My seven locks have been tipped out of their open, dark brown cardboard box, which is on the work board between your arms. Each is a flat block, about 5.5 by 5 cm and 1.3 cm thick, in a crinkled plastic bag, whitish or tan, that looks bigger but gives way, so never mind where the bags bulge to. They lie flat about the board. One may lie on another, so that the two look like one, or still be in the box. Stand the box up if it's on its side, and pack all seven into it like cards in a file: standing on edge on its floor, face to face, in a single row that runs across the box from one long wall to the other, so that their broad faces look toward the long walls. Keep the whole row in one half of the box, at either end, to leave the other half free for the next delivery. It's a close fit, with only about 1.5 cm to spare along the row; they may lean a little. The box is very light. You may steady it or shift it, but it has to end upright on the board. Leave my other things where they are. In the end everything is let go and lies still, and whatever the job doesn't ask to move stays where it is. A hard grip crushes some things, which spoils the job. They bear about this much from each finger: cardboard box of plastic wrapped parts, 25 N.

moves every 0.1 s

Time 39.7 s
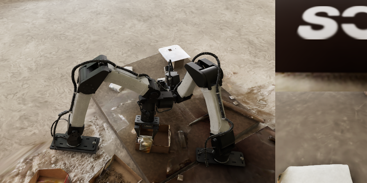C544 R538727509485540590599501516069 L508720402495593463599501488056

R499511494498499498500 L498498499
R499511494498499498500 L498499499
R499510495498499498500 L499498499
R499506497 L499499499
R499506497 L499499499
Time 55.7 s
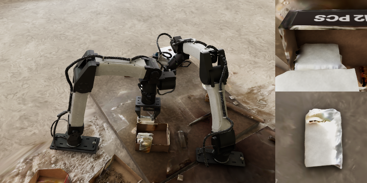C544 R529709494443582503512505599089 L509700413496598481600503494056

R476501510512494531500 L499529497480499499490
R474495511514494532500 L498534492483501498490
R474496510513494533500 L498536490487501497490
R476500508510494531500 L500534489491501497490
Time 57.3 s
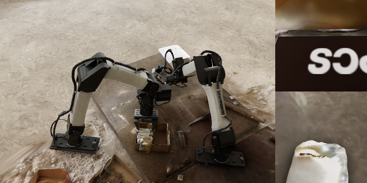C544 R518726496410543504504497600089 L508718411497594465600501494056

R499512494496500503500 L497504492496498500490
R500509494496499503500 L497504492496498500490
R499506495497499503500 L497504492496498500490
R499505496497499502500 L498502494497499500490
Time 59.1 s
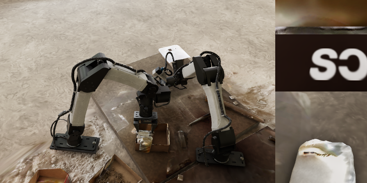C544 R517728495408539502503500600089 L507720409497593463600501495056

R501501499500500498460 L500500502500500500514
R501499499500500498460 L502500504501500499505
R501498499500500498460 L501500504
R501498500500500498477 L498502504
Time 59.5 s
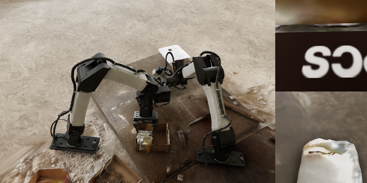C544 R517728495408539502503501600052 L508720409498593462600500495061

R501498500500501498478 L500501505
R501498500500501498478 L500501505
L501496506502500499500
R501498500 L501491506503500497500
R501489500501500500490 L502481508504500495500
R500480500501500503490 L502472510505500493500
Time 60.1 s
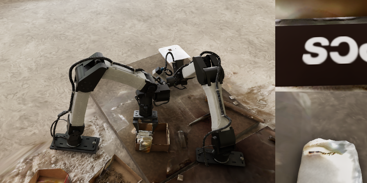C544 R517728495408539502503501600052 L508717409501593463600497495060

R502457499503501506490 L502464516508500496500
R503434499506502509490 L502460523511499500500
R510413492510508507490 L500461540517499504500
R516395489516512504490 L493466554521499507500
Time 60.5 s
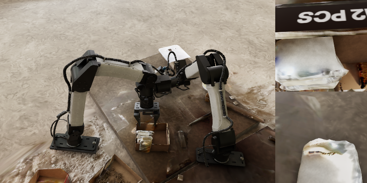C544 R521722489409541505509506599052 L510705413504595470600494495060

R525397480518519498490 L483478572523499507500
R532410477517524492490 L476489584523500507500
R538436471509529487490 L473497590523502506500
R542456469502532484490 L476497592524504504500
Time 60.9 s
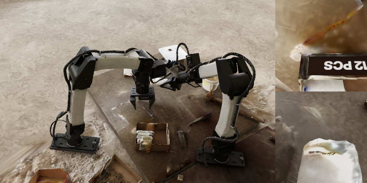C544 R532701476420552530532495595052 L504701434501599486600499499060

R543473467494533483490 L480497593525505503500
R543483464488534482490 L483496594525505502500
R526493464483534481490 L486497597526505501500
R512500463479534481490 L488498600527505501500
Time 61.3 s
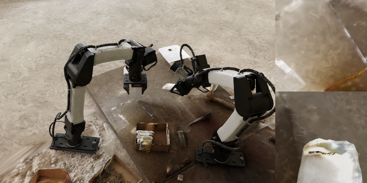C544 R543701462446574541559498581052 L496700457501600503600500499060

R488495465480534483490 L489500602527505501500
R474484470483537484490 L489499604527505501500
R460467478488540487490 L489497605527505501500
R454466483489543489490 L489495606528504501500
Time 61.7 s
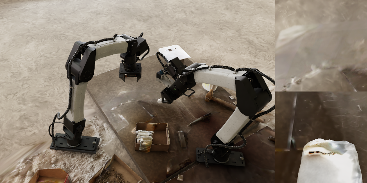C544 R531702447475592531577500564052 L490700481501598520600499497060

R456472480486545491490 L489494605528504501500
R458476475484545492490 L489493603528503501500
R463479466482543494490 L491493592525503501500
R466481458480541495490 L492492580523502501500
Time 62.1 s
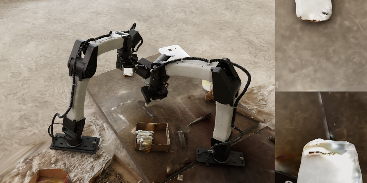C544 R515699439496598519594497534052 L486701503503593536600499494060

R478488448478537496490 L496492559519501502500
R484494439474534498490 L499492544515501502500
R491497441476528500490 L500493535512500502500
R491495447479523502490 L499494532511499502500
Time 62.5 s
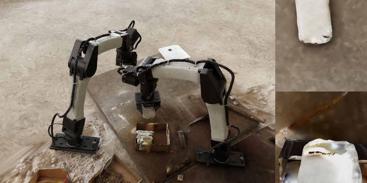C544 R511701424506600498600494507052 L486700509505591541600499492060

R490491466486516504490 L498495531510498502500
R491490479491511505490 L498496530510498502500
R493490488494507504490 L498496526509498501500
R494491491496505504490 L498496518507498501500
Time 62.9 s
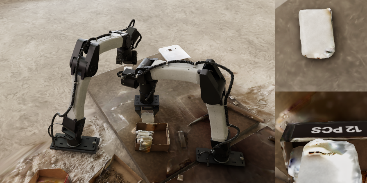C544 R510701419505599491600495497052 L486700514503589546600501492060

R495490492496503504490 L499495511505499500500
R495491493497502503490 L501496506
R495491494497501503490 L501499502
R496491496499501503490
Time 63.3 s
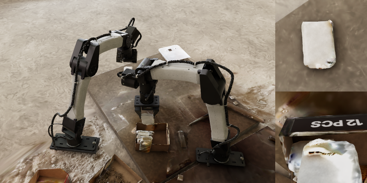C544 R509700417504599488600496495052 L486699517502587550600501493060

R495492498500500503490
R496493500
R497494501
R499496501
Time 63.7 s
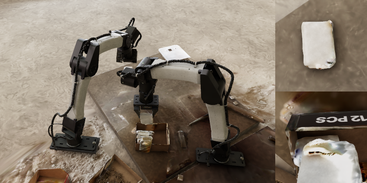C544 R508699417502599487600497495052 L486699517502587550600501493060

R500498500
hold
hold
hold
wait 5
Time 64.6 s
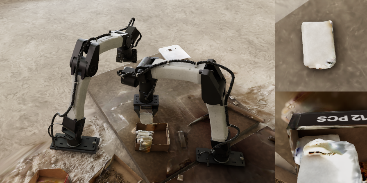C544 R508699417501599488600498495052 L486699517502587550600501493060

hold
hold
hold
R501503500496499500490 L502501505504500499530
R502506500493499500490 L503501511509499498530
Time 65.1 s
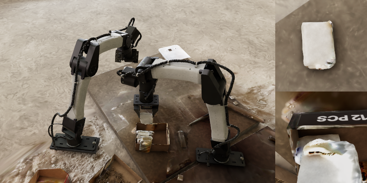C544 R508698417501599487600498495052 L486699517503586551600501493082

R503510501486498501490 L503505515515499497515
R504515500481496500490 L501510517519499498500
R504523500479495499490 L499507518524499498500
R502531497478494498490 L501495523529499496500
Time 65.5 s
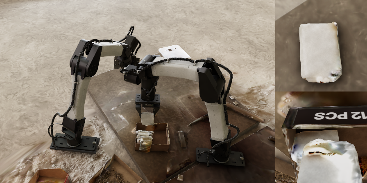C544 R509701417500597474600500497052 L485712519502582557600502494090

R499538494482495499490 L503486524532499495500
R499541493486496500490 L504481526534499495500
R499542491490497500490 L504480525535499495500
R496544491493498500490 L503482524534499495500
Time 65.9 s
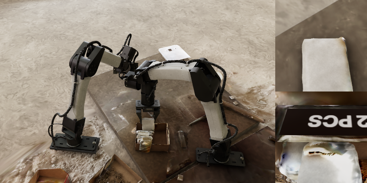C544 R510709415502593464600498500052 L484718523503568573600501494090

R493539491495499500490 L503487522532499495500
R492534491496500500490 L503495519530499496500
R492527490496500500490 L502507514524499498500
R494524490496500500490 L500512509519499499500
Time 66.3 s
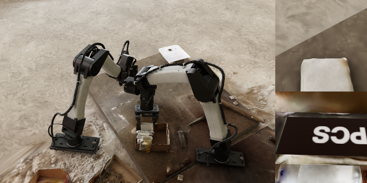C544 R509714413501593464600500502052 L484722528505551586600500494090

R497521492496501499490 L501503506515499499500
R499519495496502498490 L501498504512499499500
R499517495496502497490 L501498502509499499500
R500516495495501497490 L500503500507499500500
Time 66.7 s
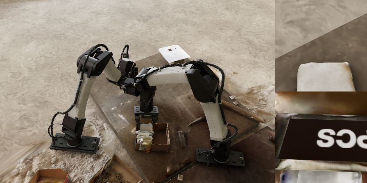C544 R508715413500593464600501502052 L484724530505544590600499494090

R500516495495501497490 L499506497505499501500
R500516495495501497490 L499507496504499501500
R500514495496501498490 L498506496503499501500
R502509495497501498490 L499506496
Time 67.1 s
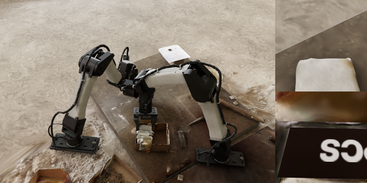C544 R508718413500593463600500501052 L484727530505543590600499495090

R503505495497501498490 L499506496
R503502495497500498490 L499506496
R503501495 L499505496
R504500496 L499505495
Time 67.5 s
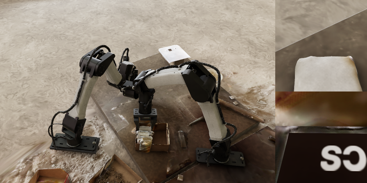C544 R507719413500593462600500500052 L484728530505542591600499495090

R504499496 L498505495
R504499496 L498505494
R504499496 L498505494
R504499496 L498505494
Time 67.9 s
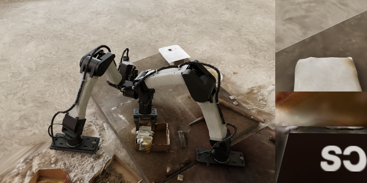C544 R507719413500593462600500500052 L484728531505541591600499495090

R503499496 L498505494
R503499496 L498505494
R503499496 L499505495
R503499497 L501505496
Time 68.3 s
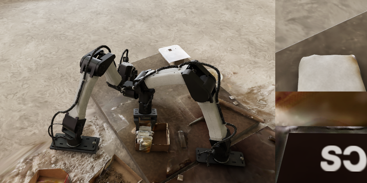C544 R507719413500592462600500500052 L483728530504539592600500495090

R503499497 L501504497
R503499497 L501504497
R503499497 L501504497
R503499497 L501504498
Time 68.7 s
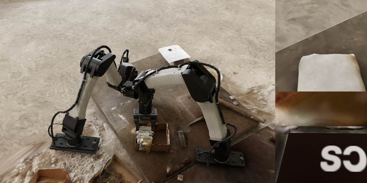C544 R507719413500592461600500500052 L483728530504539592600500496090

R503499497 L501504498
R503499497 L501504498
R502499499 L501504498
L500504498
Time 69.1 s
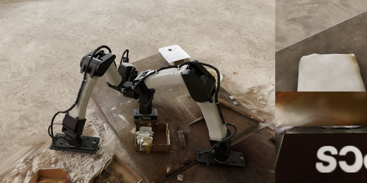C544 R508719412501592460600499500052 L483728530504539592600500496090

L500503498
L501504498
L501503498
L500503498
L500503498
R501500501500500500514 L500501498498501501460
R501502501500500500505 L500498498498501501460
R500502502 L500498499498501501460
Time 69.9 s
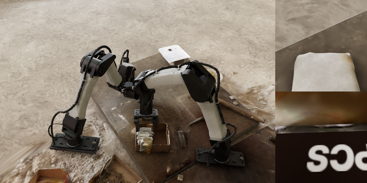C544 R509719411502591459600498500059 L483728529504539592600501496052

R497502503 L500498499498500501478
R497502504 L500497499498500500479
R497502504 L499497499498500500479
R497497505502500503500 L499497499
R497492506503500504500 L500497499
R496482508504500506500 L500480500500500499490
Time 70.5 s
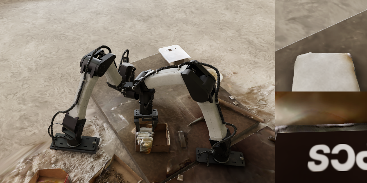C544 R509719411502591459600498500057 L483728529504540592600501496052

R496473510506500508500 L501462501501500498490
R498460516510500507500 L504444492500500497490
R500449523514500505500 L507428485500500496490
R510444537520498505500 L513424469497499494490
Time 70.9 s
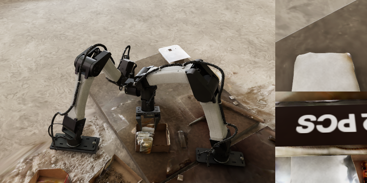C544 R511711410504591459600497502057 L484722522504551586600504493052

R518446552527496506500 L516427457494498493490
R536457564533493507500 L515445444487496495490
R547465574536492509500 L511463437482495498490
R555476578537490509500 L508472437479493501490
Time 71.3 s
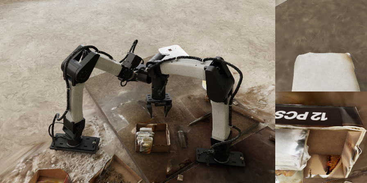C544 R525699419503596473600499508057 L491712500506569572599503490052

R558484579537488508500 L508467439480491501490
R554489582537486508500 L511458439482491499490
R550490586539484509500 L512454437482491497490
R547491589539484509500 L513456434482491496490
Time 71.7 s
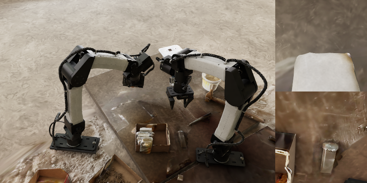C544 R547698431501599488598501519057 L495706477498586551599507492052

R546490590539484509500 L513461431481491495490
R538488584537486508500 L514465429480491495490
R531485578536487506500 L515467427479492495490
R516483566532490504500 L517470428478492494490
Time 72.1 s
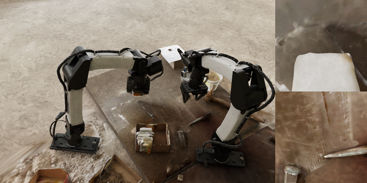C544 R561700442495600500595505530057 L500699452496596529600506494052

R505482556529494503500 L518476427476492495490
R500481550526498502500 L519487428474492496490
R500482546524501502500 L520496428472493497490
R500481545524503502500 L520503440475493497490
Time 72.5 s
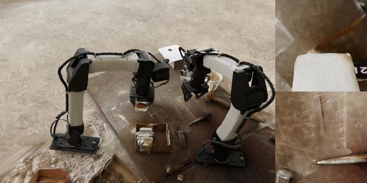C544 R562699444494600503593505536057 L503697427494600502600506496052

R500481545523503502500 L520503451478494496490
R499482543522503502500 L519498473487495494490
R499485539519503502500 L516496489493496494490
R497487534516502502500 L514495499498497494490
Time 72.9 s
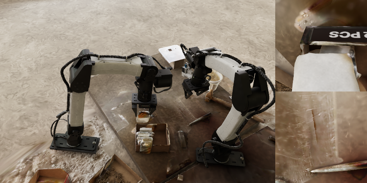C544 R563698448494599511594501535057 L505698417494599487600506499052

R494489529514502503500 L513495503500498495490
R494491523511501503500 L513495504501499495490
R494493517508501503500 L513496505501499495490
R495496511505500502500 L512496505501500495490
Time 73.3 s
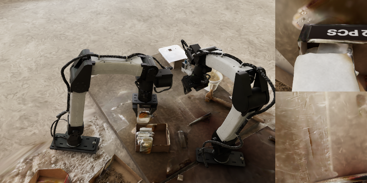C544 R562695454493598520594499535057 L505697417494599486600506500052

R497498506503500502500 L510496505501500495490
R498500502 L509498504501500496490
L507499503501500497490
R500501498 L507500503501500497490
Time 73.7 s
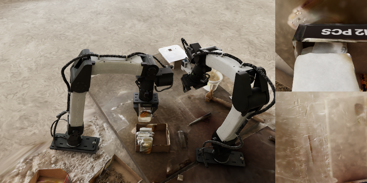C544 R561695455492597523594499535057 L507697417496599487600504500052

R500501498 L505500502
R500501498 L503500502
R500501498
R500501498
